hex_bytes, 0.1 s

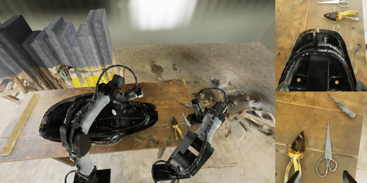R 326 746 394, -14 83 54, 97 1 24, 58. L -37 658 438, 63 77 12, 16 2 -99, 93. Camera 892, -2 77 63, 100 3 0

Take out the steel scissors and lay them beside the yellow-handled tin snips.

80080080080080080060D800800800800800800000
